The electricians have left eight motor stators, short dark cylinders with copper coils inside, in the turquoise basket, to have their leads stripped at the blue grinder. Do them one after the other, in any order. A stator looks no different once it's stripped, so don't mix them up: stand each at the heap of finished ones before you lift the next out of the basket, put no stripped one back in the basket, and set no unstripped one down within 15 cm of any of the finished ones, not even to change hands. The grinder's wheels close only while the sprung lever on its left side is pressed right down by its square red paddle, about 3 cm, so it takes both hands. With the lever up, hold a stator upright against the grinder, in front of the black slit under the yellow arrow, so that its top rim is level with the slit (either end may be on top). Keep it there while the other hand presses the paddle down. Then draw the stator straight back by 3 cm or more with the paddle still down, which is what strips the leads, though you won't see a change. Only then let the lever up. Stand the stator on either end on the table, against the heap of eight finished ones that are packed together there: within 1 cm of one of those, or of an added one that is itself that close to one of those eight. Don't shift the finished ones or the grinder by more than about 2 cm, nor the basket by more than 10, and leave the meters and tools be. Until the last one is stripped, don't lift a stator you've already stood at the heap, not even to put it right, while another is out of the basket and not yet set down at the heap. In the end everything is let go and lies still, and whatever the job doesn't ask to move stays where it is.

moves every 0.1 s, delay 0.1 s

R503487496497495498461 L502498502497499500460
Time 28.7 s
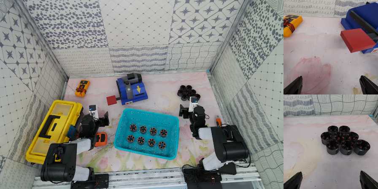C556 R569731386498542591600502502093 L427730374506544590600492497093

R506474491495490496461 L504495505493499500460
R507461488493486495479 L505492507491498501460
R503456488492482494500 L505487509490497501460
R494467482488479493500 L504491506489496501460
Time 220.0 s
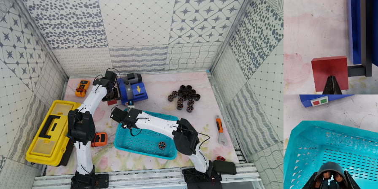C556 R479724357500589545600500500043 L443724396494596528598501517002

R511449520500492501490
R514457526501492502490
R514462531502492503490
R514473535503491503490
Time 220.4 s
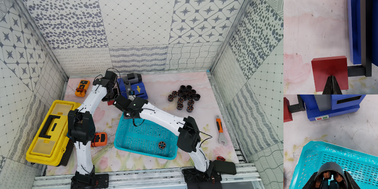C556 R482712365497590544600501506043 L443724396494596528598501517002

R511478537504491503490
R508485539505490504490
R505488542506490505490
R504499541504490504490
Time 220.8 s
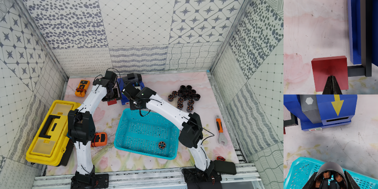C556 R490709377495590544599500511043 L443724396494596528598501517002

R503507540503490502490
R501518533501490501490
R499523527499490500490
R497525519498491500490
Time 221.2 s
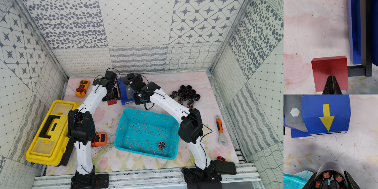C556 R495714387494591541598499518043 L443724396494596528598501517002

R496525513498493500490
R495521510499494500490
R494512507500496501490
R493509509501497502490
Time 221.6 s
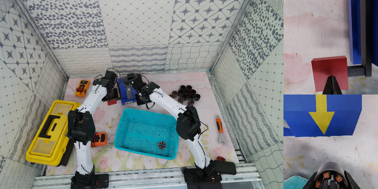C556 R496723390495593536597496524043 L443724396494596528598501517002

R492509510501498502490
R492509511
R492508511501499502490
R491503512502500503490
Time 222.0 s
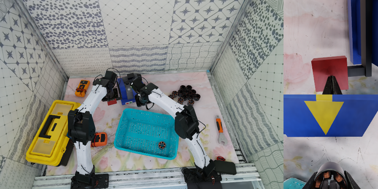C556 R496728390496594533596495526043 L443724396494596528598501517002

R491500512502500503490
R492498512502500503490
R493499510502500503490
R494498508
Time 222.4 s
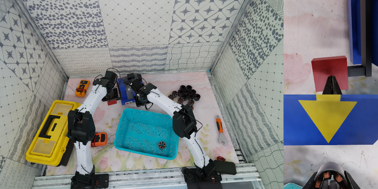C556 R495731392496594533596495526043 L443724396494596528598501517002

R494496506
R494495506502500502490
R494494506503500502490
R495493506503500502490
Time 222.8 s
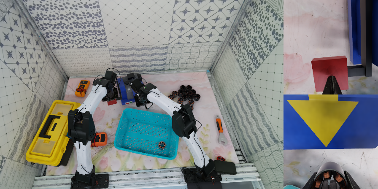C556 R495732392496595532597495526043 L443724396494596528598501517002

R495493506503500502490
R496493506503500502490
R496495505502500502490
R498498503
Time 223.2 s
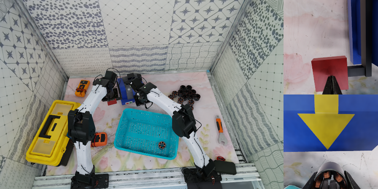C556 R494731393495594533597496526043 L443724396494596528598501517002

R498499502
R498500502
hold
hold
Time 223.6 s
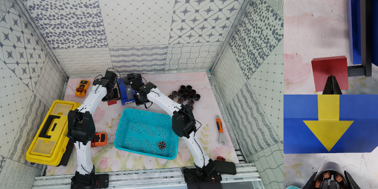C556 R494730394494594534597496526043 L443724396494596528598501517002

hold
hold
R499501504503500503490
R498503509505500505490
R497504512506500506490
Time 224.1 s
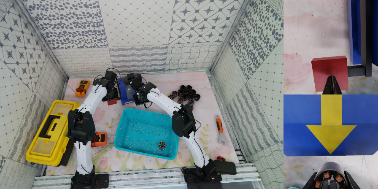C556 R493731395493593535597497526043 L443724396494596528598501517002

R496497515508500506490
R494489518509500507490
R494487516509499507490
R496488510507499505490
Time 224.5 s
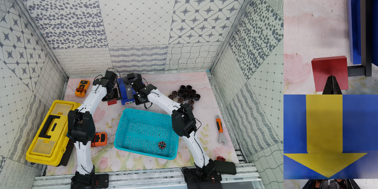C556 R492734399489591539597500525043 L443724396494596528598501517002

R498490504505499503490
R498487502504500502490 L500500500
R499486501503500502490
R499485501503500502490 L501505499
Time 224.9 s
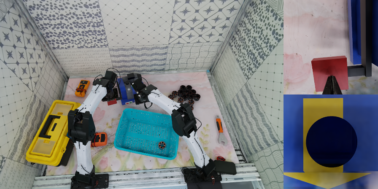C556 R492735400488591540597501526043 L443724396494596528598501517002

R500485501503500502490 L500510499
R500486500503500502490 L501520500
R500486500503500502490 L501527502
R500486500503500502490 L502531504
R500486500503500502490 L502536505
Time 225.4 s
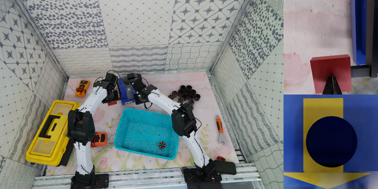C556 R492735400488591540597501526043 L443728395494596528598501517002

R500486500503500502490 L502533504
R500486500 L502533504
R500485501 L502533504
R500489501 L502535503
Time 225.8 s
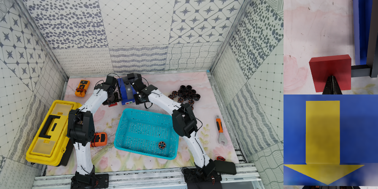C556 R492734400487590541596502526043 L443733395494595530598500518002

R500495500 L502533503
L502533502
L502534502497501500500
L502535502497501500500
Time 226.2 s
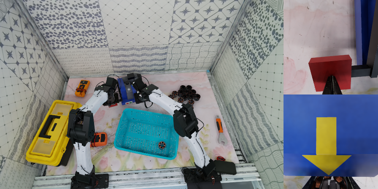C556 R492732400486589542596503526043 L443735396494595531598500518002

L502538502496501500500
L502541502496501500500
L502542502496501500500
L502542501496501500500
L502542502496501500500
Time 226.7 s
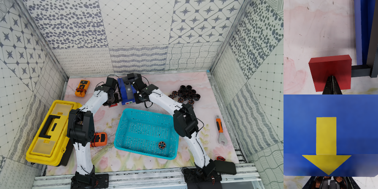C556 R492732400486589542596503526043 L443735396494595532598500518002

L502542502496501500500
L502542502495501500500
L502542502495501500500
L502542502495501500500
L502542502495501500500
L502542501495501500500
R503501494497501498490 L502542502495501500500
R504502488495501496490 L502542501495501500500
R507501480492501494490 L502542502495501500500
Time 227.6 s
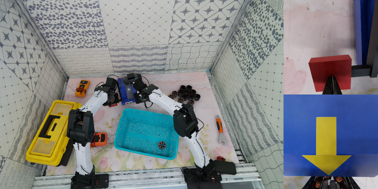C556 R492732400486590542596502526043 L443735396494595532598500518002

R508500474490500493490 L502542502495501500500
R507497471489500493490 L502542502495501500500
R505494469489500493490 L502542502495501500500
R504490472491500494490 L502542501495501500500
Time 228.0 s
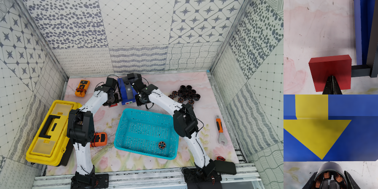C556 R495733394492593535596498526043 L443735396494595532598500518002

R503489474492501494490 L502542502495501500500
R509478483495502497490 L502542501495501500500
R514467491499502499490 L502542501495501500500
R527466495500503500490 L502542502495501500500
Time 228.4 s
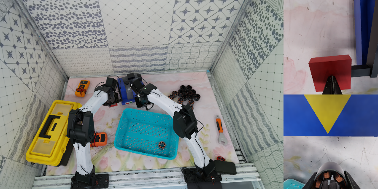C556 R496731389496595530596496527043 L443735396494595532598500518002

R536469496500503500490 L502542501495501500500
R546480495499503499490 L502527502495501500500
R549493493497502498490 L502513502495501500500
R545501492497501498490 L502498502495501500500
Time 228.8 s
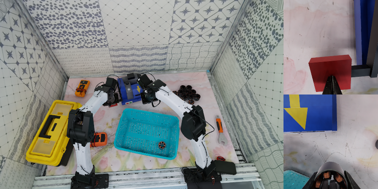C556 R507720390495594533597497522043 L443735396494595532598500518002

R541502494498500500490 L502485502496501500500
R539501495500500501490 L502484502496501500500
R537500496501499503490 L501486498495501500500
R536500498501499503490 L500488495494501501500
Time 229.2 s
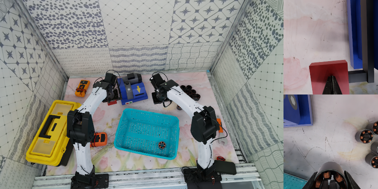C556 R523720389499594533598495518043 L443726398495594533598499518002

R536502499501499503490 L500496495494501501500
R537505500501499503490 L501503496495501500500
R536507498501498503490 L501510496495501500500
R536507498501498503490 L502512498495501500500
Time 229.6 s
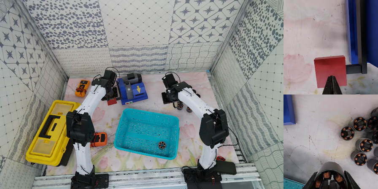C556 R538720389498594535599496515043 L443721397494595532598500518002

R535506500502498503490 L502511499496501500500
R534505500502498503490 L502510500497501500500
R534506500502498503490 L502510501
R534506500501498504490 L502508502
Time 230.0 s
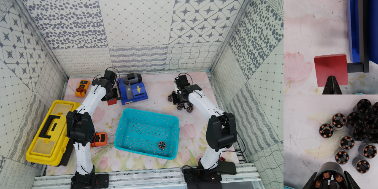C556 R553722389499593538599497512043 L443722396494595530598500517002

R534506500501497504490 L502505502
R534506501501497504490 L501501502
R533507500501497504490
R532506499501497504490
